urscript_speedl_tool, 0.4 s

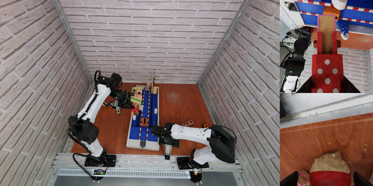R 216 845 227, 25 97 4, -94 24 23, 84. L -40 606 395, 72 68 -12, 3 14 99, 46. Camera 890, 1 78 63, 100 -1 0

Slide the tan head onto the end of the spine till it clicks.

speedl(in_tool([0.000, 0.001, 0.021, 0.00, 0.00, 0.00]), a=5) # right
rq_move(22) # right
speedl(in_tool([0.000, 0.000, 0.000, 0.00, 0.00, 0.00]), a=5) # left
rq_move(255) # left
